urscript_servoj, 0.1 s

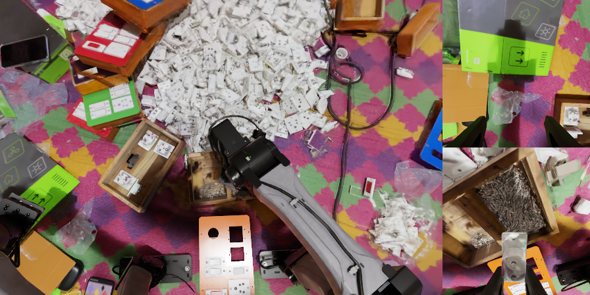R joints 33 88 73 -74 1 56, 221 -48 139, 0 0 -100, -38 -92 0, 24. L joints 58 73 70 -62 0 -1, 150 448 202, 21 36 -91, 86 -51 0, 65. Camera 149 7 769, 25 -1 -97, -4 -100 0
servoj([0.5725, 1.5399, 1.2785, -1.2957, 0.0147, 0.9688]) # right
rq_move(189) # right
servoj([1.0174, 1.2754, 1.2223, -1.0810, 0.0021, -0.0199]) # left
rq_move(74) # left

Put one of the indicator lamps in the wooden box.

servoj([0.6811, 1.6555, 1.3665, -1.2213, 0.0003, 0.8339]) # right
rq_move(255) # right
rq_move(76) # left
